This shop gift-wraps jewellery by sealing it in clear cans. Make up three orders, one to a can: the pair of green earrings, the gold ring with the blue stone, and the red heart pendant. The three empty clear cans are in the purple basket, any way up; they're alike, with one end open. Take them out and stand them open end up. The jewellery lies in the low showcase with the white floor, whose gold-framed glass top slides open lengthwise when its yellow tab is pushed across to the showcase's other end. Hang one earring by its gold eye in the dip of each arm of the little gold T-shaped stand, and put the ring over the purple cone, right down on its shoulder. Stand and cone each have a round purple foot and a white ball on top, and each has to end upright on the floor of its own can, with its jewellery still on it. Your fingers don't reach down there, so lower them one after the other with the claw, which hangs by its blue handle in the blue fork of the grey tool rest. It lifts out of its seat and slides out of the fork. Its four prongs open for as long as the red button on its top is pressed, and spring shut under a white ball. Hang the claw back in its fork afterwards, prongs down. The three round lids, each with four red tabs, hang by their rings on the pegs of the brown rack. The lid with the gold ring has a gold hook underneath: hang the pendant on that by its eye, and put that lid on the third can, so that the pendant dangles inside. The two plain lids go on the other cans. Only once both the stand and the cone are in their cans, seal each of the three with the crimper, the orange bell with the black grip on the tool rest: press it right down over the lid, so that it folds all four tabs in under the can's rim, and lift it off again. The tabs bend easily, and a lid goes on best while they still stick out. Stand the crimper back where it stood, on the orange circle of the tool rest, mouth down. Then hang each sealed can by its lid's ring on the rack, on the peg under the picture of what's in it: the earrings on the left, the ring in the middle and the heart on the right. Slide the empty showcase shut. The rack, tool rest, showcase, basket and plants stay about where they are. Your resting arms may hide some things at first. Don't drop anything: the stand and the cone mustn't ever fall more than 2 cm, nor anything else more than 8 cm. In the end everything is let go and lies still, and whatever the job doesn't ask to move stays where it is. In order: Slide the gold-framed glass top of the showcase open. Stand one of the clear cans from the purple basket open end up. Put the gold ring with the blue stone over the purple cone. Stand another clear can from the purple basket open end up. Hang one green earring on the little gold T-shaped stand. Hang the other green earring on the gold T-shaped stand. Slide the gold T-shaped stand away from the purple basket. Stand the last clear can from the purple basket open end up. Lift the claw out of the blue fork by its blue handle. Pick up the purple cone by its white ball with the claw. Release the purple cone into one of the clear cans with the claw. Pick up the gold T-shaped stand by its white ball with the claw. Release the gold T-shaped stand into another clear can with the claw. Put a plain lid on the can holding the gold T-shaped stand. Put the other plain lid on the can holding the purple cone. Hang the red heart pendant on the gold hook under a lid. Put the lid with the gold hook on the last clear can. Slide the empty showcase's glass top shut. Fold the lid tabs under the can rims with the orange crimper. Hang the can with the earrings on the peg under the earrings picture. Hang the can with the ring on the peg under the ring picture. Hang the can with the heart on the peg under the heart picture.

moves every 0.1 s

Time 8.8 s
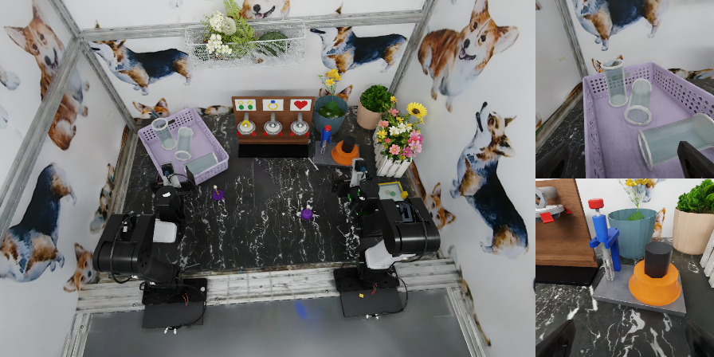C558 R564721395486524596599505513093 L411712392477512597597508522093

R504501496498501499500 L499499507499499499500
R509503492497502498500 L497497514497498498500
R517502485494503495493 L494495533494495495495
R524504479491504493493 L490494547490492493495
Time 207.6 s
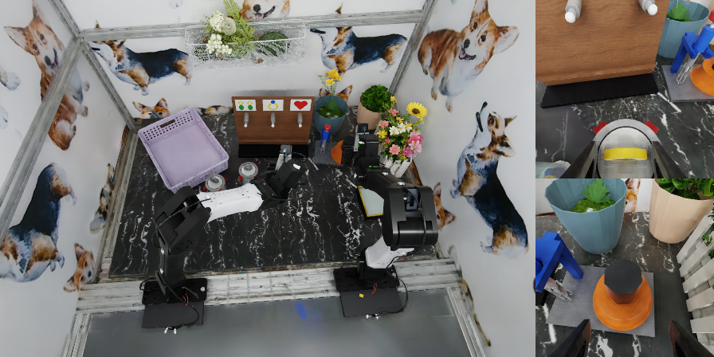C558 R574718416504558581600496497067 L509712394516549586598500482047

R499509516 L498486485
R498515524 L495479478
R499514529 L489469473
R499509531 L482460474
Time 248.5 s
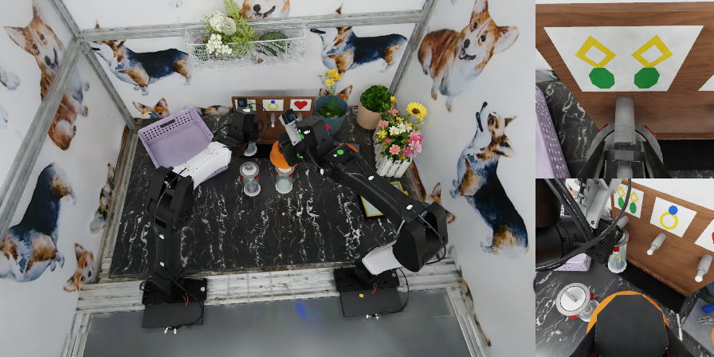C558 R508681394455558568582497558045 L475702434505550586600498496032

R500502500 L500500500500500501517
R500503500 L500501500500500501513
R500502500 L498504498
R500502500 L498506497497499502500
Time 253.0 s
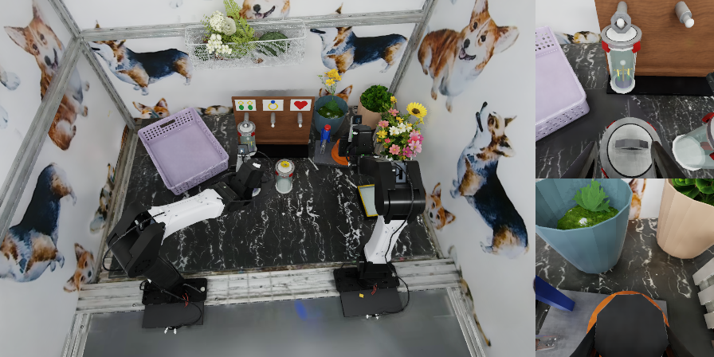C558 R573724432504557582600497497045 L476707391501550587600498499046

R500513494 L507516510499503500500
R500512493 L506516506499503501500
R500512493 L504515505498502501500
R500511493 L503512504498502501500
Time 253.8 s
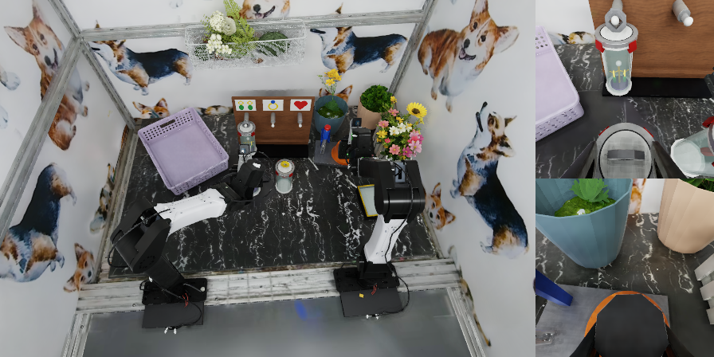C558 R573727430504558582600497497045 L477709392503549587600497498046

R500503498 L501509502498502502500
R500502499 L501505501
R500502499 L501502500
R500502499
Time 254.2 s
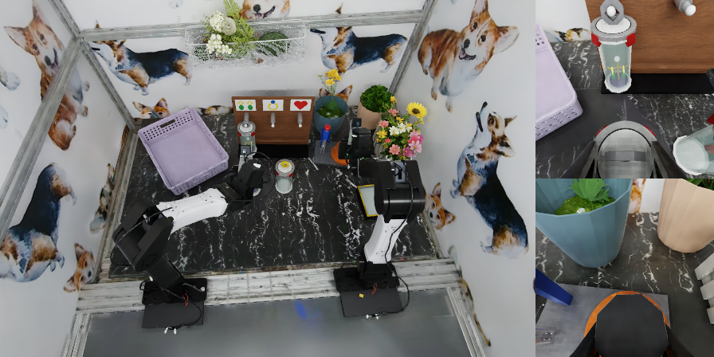C558 R573727430504558582600497497045 L478711393504551586600498497046

R500502499
R500502499
R500502499
R500502499
R500502499
hold
R500502499
R500502499499500500524 L500500500500499500471
R500502499499500500524 L500500500500499500471
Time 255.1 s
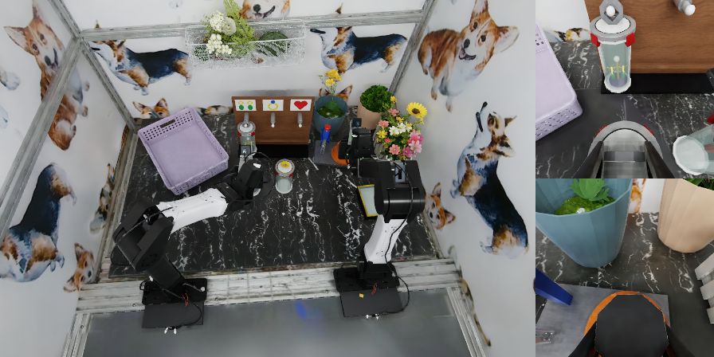C558 R573727430504558582600497497056 L478711393504551586600498496032

R500502499499500500521 L500500500500499500484
L500500500500499500488
L500500500500500500488
L500500500500500500488
R500499496 L500497500
R499497493 L500494500
R499491485 L500485500
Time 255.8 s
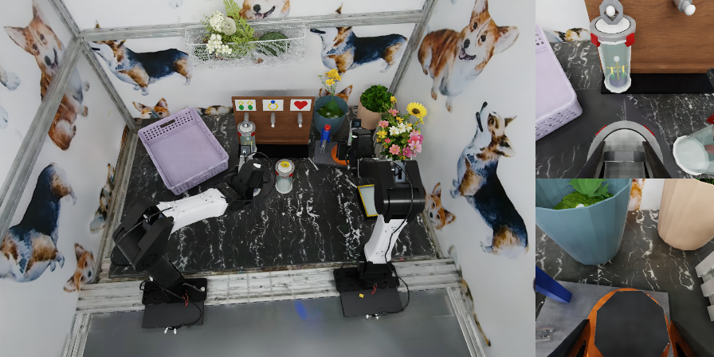C558 R573728429504559581600497497067 L478711393504551586600499497030

R498483478 L500476500
R492469470 L500471500
R486458466503501500500 L501466501
R471455461503503500500 L501466502503500497490
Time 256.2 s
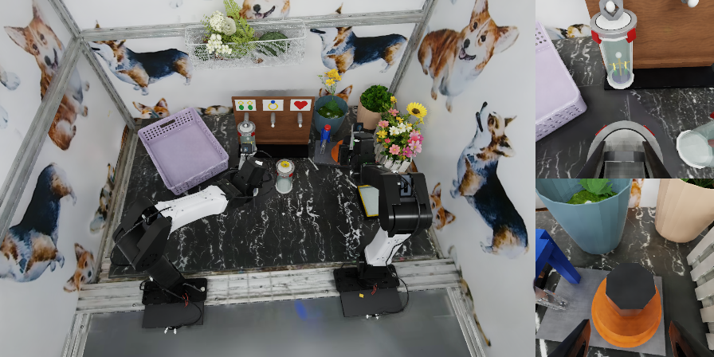C558 R571721420504559581600496498067 L477710392501555583600503496030

R457457457501506501500 L502467503505500495490
R451461450500509501490 L503468504506499494490
R456463444500513501490 L503468504507499493490
R470466438502516500485 L504468504507499493490
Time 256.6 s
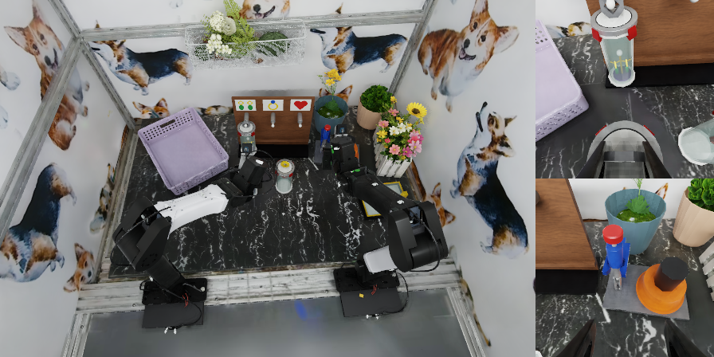C558 R550707405502556583600497499056 L477710392501556583600504496030

R481466435503518499490 L503467505507499493490
R497474446504518499494 L503469505507499493490
R507480458504517499500 L503474505506499494490
R515488476503514499500 L503484504504499496490
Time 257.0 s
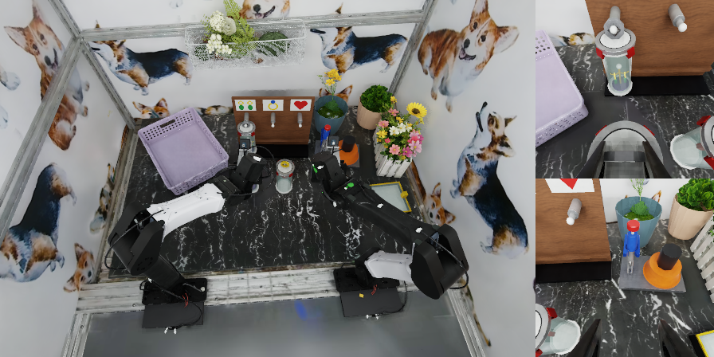C558 R543699390509553585600497491048 L477703392503552585600500496030

R516492486502511499500 L502494503502499498490
R512493493502508499500
R509492495502506500500
R506491496503504500500
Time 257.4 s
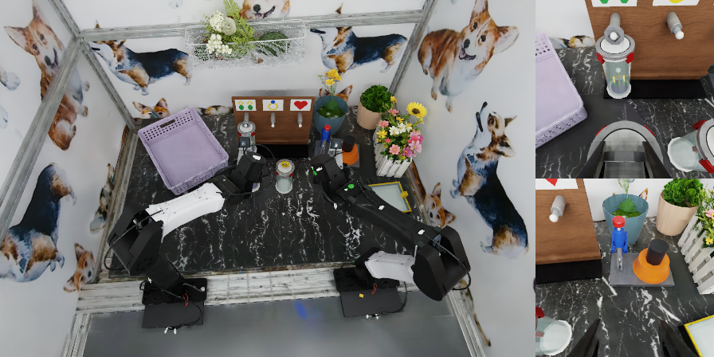C558 R546699388515553583599496485048 L478702393503552586600499497030

R505490497503504501500
R503490498503503501500
R502492499502502501500 L500502500
R501494500 L500503500
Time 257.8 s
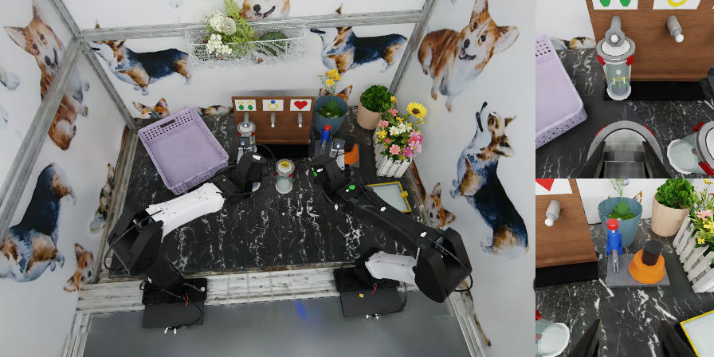C558 R547698387517552584598496483048 L478702393503551586600498497030

R499495501 L500503500
R499496501 L500503500
R499498501 L500503500
L500503500
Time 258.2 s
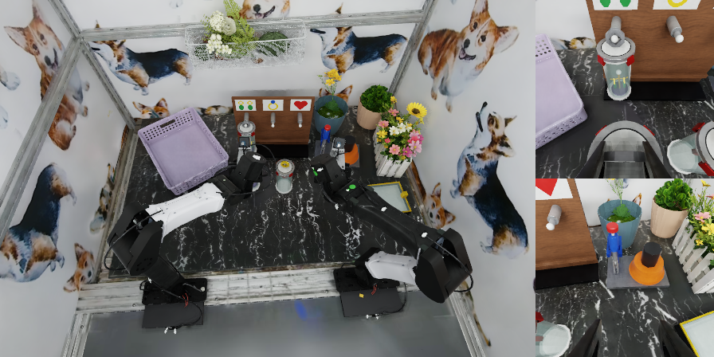C558 R547697387517551584598497482048 L478702393503551586600498497030

L500503500
L500503500
L502500506
L503498513
L508491527
L510486539
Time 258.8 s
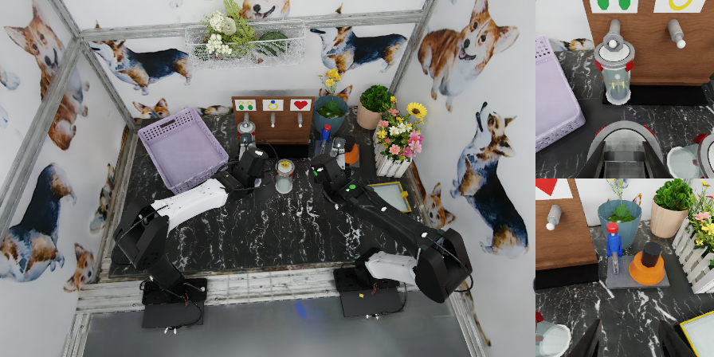C558 R547697387517551584598497482048 L479701398502550586600498499030

L520488543
L527495541499504501490
L535506531498505502490
L539512524497505503490
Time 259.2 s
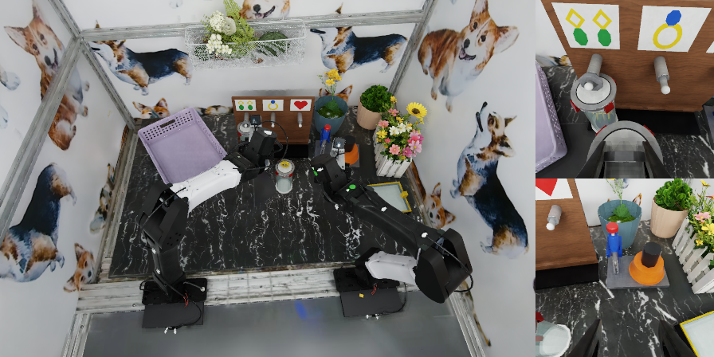C558 R547697387517551584598497482048 L487698413502548588600496500030

L537513517496505503490
L534510513497504503490
L524506511497503502490
L515502513498502502490
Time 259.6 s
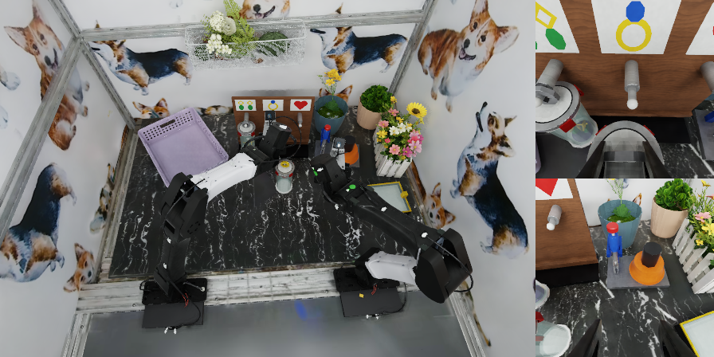C558 R547697387517551584598497482048 L498701420504549587600497498030

L506500516498501502490
L502500518498501502490
L498500516497501502490
L497502513497502503490
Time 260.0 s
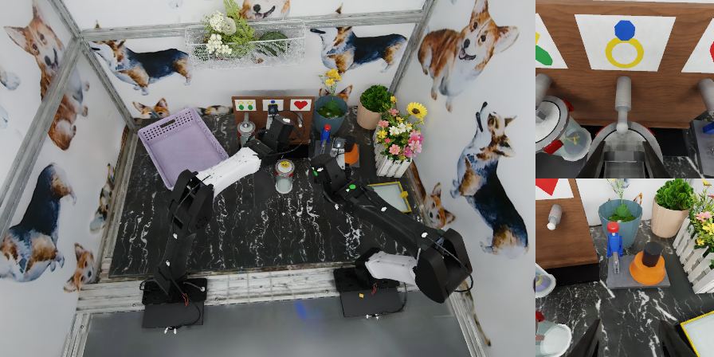C558 R547697387517551584598497483048 L499700425503548588600496499030

L498503506497503503490
L501504501497504503490
L501504499497504502490
L501504499497503502490
